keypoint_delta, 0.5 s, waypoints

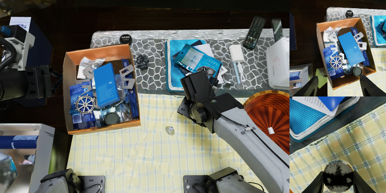R 161 654 194, 5 96 29, 86 11 -49, 47. L -244 441 212, 22 83 51, 97 -21 -8, 70. Camera 719, 0 94 35, 100 0 0

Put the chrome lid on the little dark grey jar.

R463416535377453442347495441 L530560471585372491643445534
